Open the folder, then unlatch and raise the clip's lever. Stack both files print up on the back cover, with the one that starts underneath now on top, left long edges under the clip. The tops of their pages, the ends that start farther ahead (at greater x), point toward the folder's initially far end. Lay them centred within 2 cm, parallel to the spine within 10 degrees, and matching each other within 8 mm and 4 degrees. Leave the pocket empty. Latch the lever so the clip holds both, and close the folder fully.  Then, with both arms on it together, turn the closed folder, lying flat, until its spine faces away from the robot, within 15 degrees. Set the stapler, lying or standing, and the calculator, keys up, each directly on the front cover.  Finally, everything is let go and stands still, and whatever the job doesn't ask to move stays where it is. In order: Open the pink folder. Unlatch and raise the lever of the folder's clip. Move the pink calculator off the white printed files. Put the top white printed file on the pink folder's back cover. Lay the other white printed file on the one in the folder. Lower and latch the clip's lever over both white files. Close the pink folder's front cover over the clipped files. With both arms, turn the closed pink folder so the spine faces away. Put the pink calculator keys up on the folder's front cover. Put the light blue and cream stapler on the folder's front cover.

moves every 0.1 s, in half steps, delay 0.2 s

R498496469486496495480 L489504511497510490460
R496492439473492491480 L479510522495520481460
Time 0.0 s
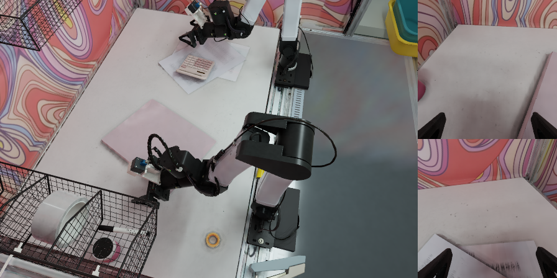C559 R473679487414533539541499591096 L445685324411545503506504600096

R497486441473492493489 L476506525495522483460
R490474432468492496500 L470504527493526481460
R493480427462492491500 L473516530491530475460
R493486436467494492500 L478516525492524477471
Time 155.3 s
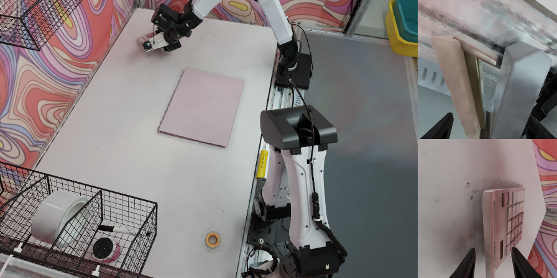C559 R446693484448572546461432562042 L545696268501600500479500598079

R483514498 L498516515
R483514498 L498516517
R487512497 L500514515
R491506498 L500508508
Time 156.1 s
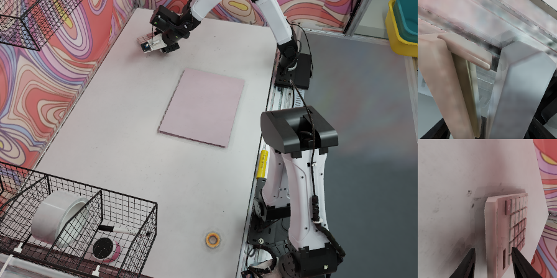C559 R444695484446572544461433563042 L545698269501600502478498598079

hold
R502502499502502499460 L500500500500500500460
R502502499500500500460 L498500501500500500460
R502502499500500500480 L498500501500500500460
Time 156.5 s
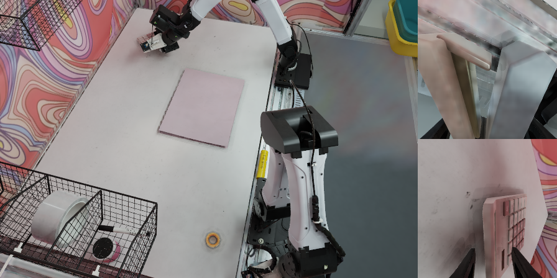C559 R444695484446572544461433563031 L545699269501600502478498598070

R502502501500502500492 L500500500500500500460
R502502499500500500492 L500500500500502500460
R502502499500500500492 L498500501500502500460
hold
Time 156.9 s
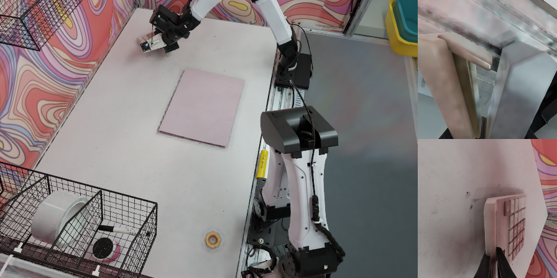C559 R444695484446572544461432563009 L545699269501600502478498598053

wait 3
R502486499 L500470500
R502470499 L500440500
R515442486500494500492 L485418500499502502490
R530416471500488500492 L470406496495504503490
R543408459500484500492 L441426505498508509490
R544408449501484502492 L420446517503510512490
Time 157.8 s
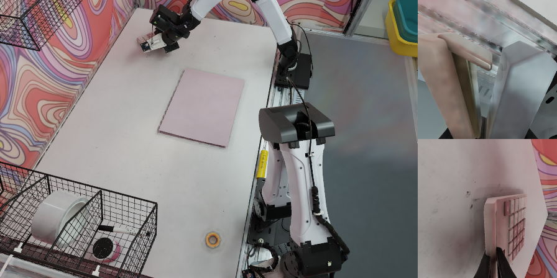C559 R444695484446572544461433563009 L545694269501600502479498598053

R540422442501482504492 L408460519502508516490
R531446454501486502492 L428466511500500515490
R538458457502486501492 L430466509496498518490
R542458456501486502492 L423464513496500518490
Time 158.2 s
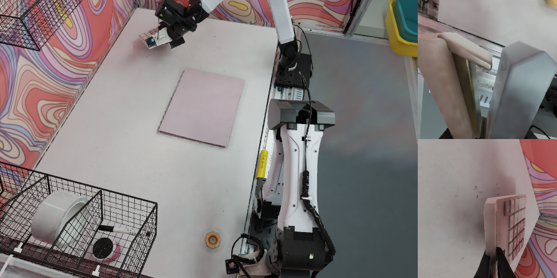C559 R451684477444573539456433560009 L533685271498600502491498600053

R550450445501484504492 L409462516495504520490
R546444440502482506492 L409464531495502520490
R545444438500482508492 L415468539496496518490
R547452442500484506492 L422470548498494515490
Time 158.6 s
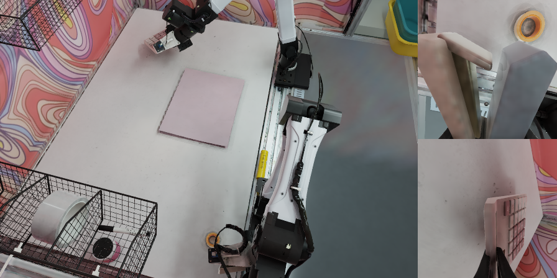C559 R458683470443574536451434557009 L523683275494600502498497600053

R550462445502486506492 L431478558501492512490
R548464446501486504492 L437484567501490510490
R550466447501486504492 L443488571503488510490
R536466463502490506492 L461492554502484508490
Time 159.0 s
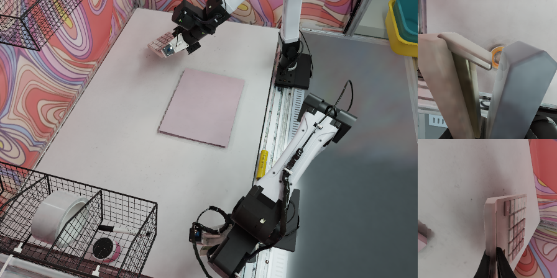C559 R465680461439573530447434553009 L511681284490599501505499600053

R538470465500492506492 L466494552502482506490
R540474464500492506492 L463496555499484504490
R548474456500490506492 L454494568498490507490
R538472465500494506492 L461494548498486507490
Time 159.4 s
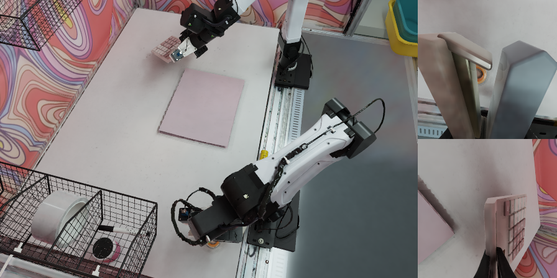C559 R471679454437574526443434549009 L505680295488599503507498600053

R537472467500496506492 L461494546498482507490
R539476467502496506492 L458496553498482507490
R549482460502494506492 L453494571496488509490
R542482470501496504492 L456492553499486511490
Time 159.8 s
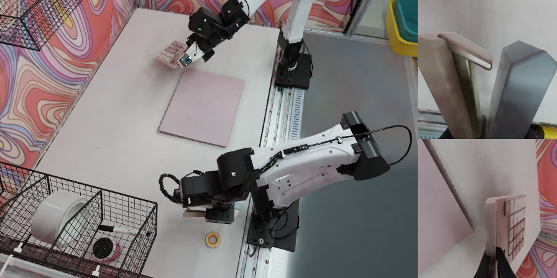C559 R476678447435573521440434545009 L502681305489599503509498600053

R540482473499498504492 L454488554499484511490
R540484473500498506492 L452484561499484511490
R550488462502494506492 L451482579499490511490
R540488473501496504492 L453480562501488512490
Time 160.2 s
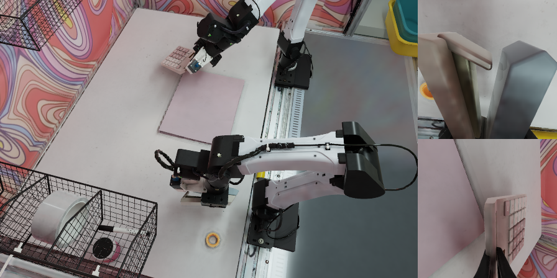C559 R482678440434573517437434541009 L500683316494600502510499599053

R536486474500498506492 L455480564501486512490
R539488475500498506492 L457482572501488510490
R548492464500496506492 L460486589500494508490
R538490473 L462486574503492512490
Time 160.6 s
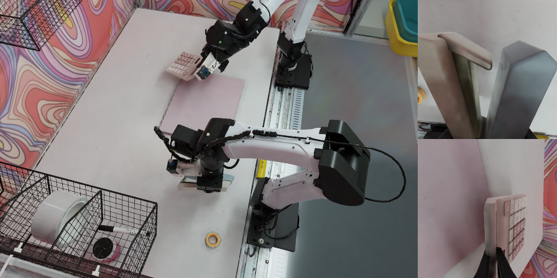C559 R488679433433573514435434537009 L497684326496600500511500599053

R535492476499498504492 L462484574503490512490
R537496478502498506492 L463484578503490510490
R546500469502496506492 L461486595504494507490
R537498478 L465486578504494507490
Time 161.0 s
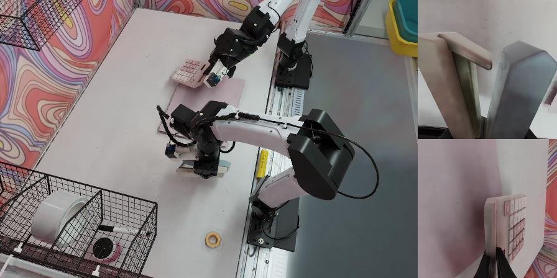C559 R494680426432573509433434533009 L496684337498600499513501599053

R534498479500500506492 L469486579504494507490
R534500480500500506492 L473486584503496505490
R542506472500496506492 L472488597503498503490
R532502479500498506492 L476490579505496503490
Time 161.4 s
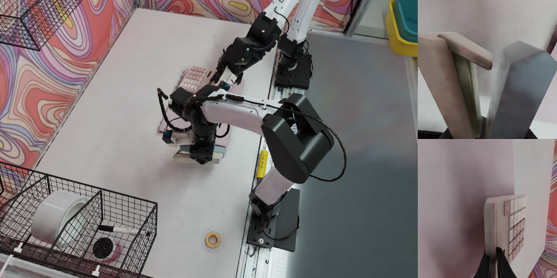C559 R501683420432573506431434529009 L493685349499600498513502599053

R514492492498502507492 L479490576505496503490
R499484504498508509492 L482490581504496501490
R496484509498508509492 L482490596504498499490
R496484507498506509492 L485490583
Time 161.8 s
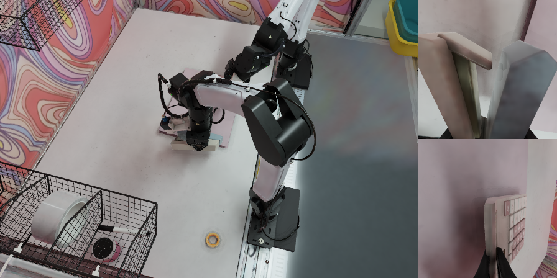C559 R506685415433574503429434526009 L490686361499600498515502599053

R498484507500506506492 L489490567504498499490
R498486507500506506492 L492488556
R500486506500504506492 L494488553503498497490
R499488504 L495488551
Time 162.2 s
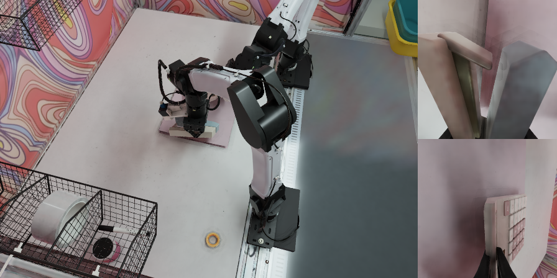C559 R505685416432573504430434527009 L488686373500600498516502599053

R501492504 L495488543
L497488536
R502504501 L498488530502498499490
R502504501 L500488529
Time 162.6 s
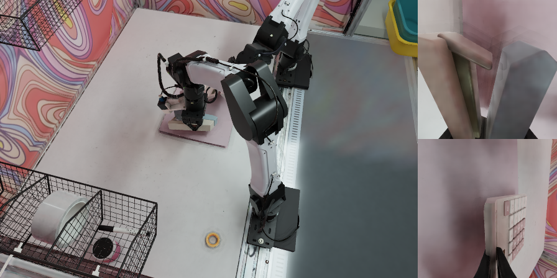C559 R505683416430571504433432528009 L487687379501600499516501599053

R502504501 L498488530502500499490
R502504501 L498488532
R502504501 L497488528
L499488521
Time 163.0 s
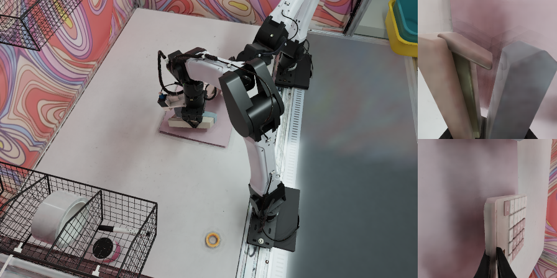C559 R505683416430571505433432528009 L487687382502600498517501599053

L500488515
L499488513
L499488513
L500488515
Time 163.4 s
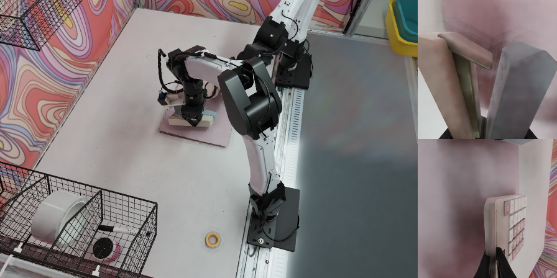C559 R505683417430571505433432528009 L486687383502600498517501598053

L499490513
L500494508
hold
hold
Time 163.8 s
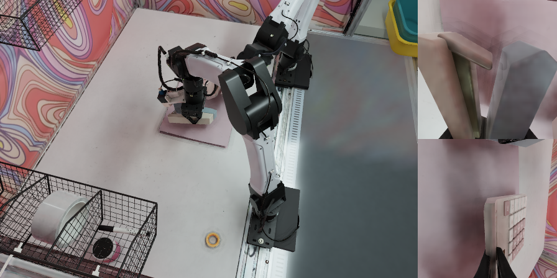C559 R505683417430571505433432528009 L486686385502600499517500599053

hold
hold
hold
hold
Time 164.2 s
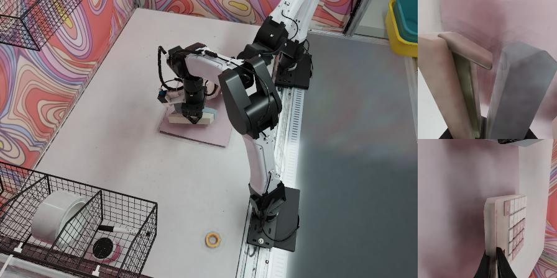C559 R505683417430571505433432528009 L487686385502600499516501599053

R499514498 L498512501
R499524498 L498522501
R499530498 L500530500
R497524495 L501530498
R494516491 L502532493
R491512490495500503492 L504530493
R491514490 L502532493
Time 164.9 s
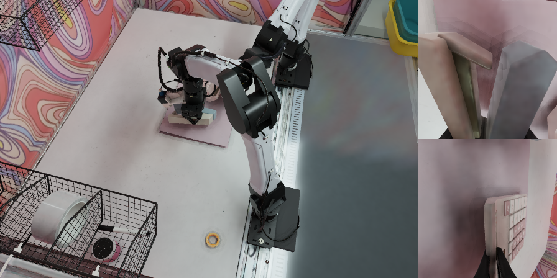C559 R507687418431572506431432527009 L486687385502600500516500599053

R494514491 L503528495
R494514491 L503528495
R494514491 L502526493
R494510491 L504524493
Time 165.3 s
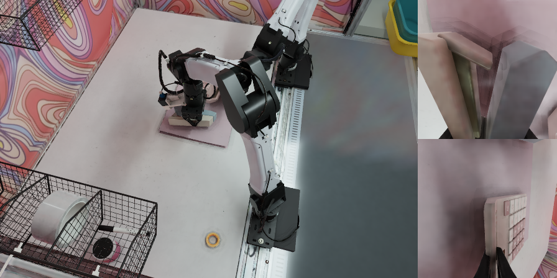C559 R506690418431572506432432527009 L486690385502600500516500599053

R494508493 L504520493
R497506497 L504516493
R499506496 L506514490
R497506497 L506514490
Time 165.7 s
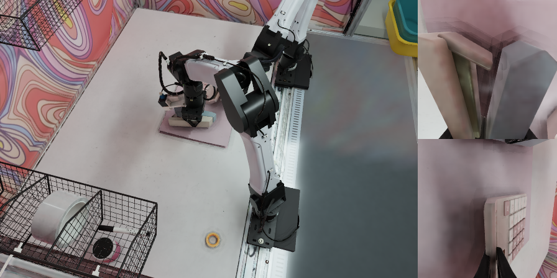C559 R506690417430571505432432528009 L486692386502600500516500599053

R499506496 L506514490
R499506496 L504510493
R499504498 L501504498
R502504499
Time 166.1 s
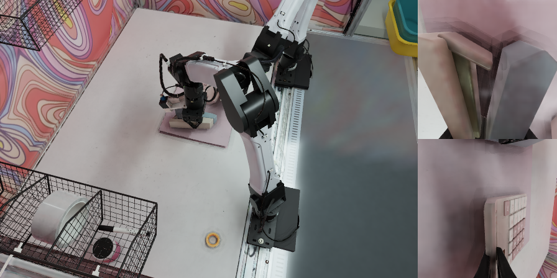C559 R505691417430571505433431528009 L487693385502600499516501599053

R502504501
R502504501
R502504501
hold
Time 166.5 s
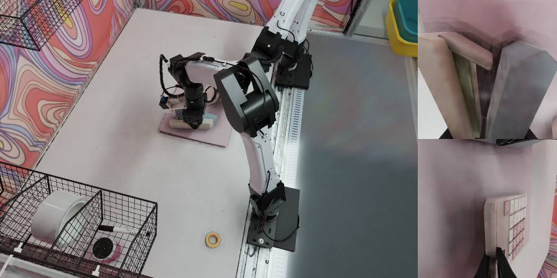C559 R505691416429571505433431528009 L487694385502600499516501599053

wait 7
R502502499502500499524 L499498498499500498530
R502502501502500499524 L499500498499500498530
R501500502502500499519 L500500500499500498526
R499496502
R498494501
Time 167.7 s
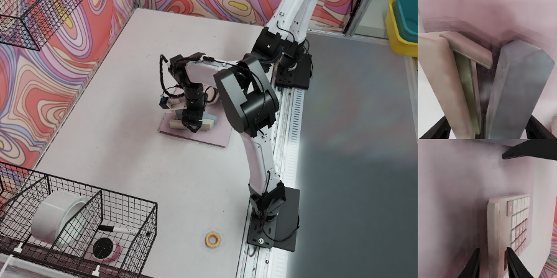C559 R506692416430572504432432528031 L487694385502600499516500599081

R498494501
R496494501
R498492501
R500490500
R510480499 L497486503
R518466497 L499476502
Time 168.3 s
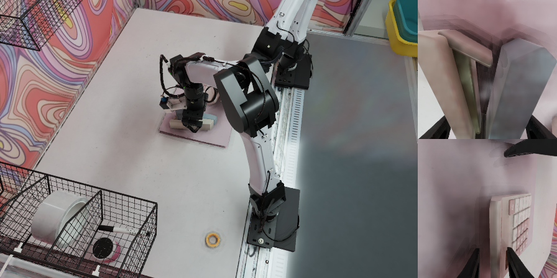C559 R506692417431572505431433527031 L487694385503600499516500599081

R534444495 L498446501
R543428497 L501420498
R547406498499506504500 L501392496
R547396504499508502500 L506374492
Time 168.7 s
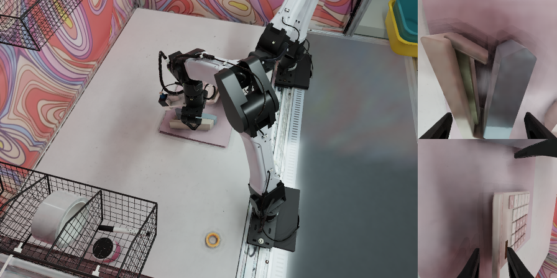C559 R510688416431572503431433526031 L486690386503600499517500599081

R532426512502508501500 L509402487
R520464520506508498500 L513438480
R510494522508508498500 L515470477
R504498514506506500500 L510482483
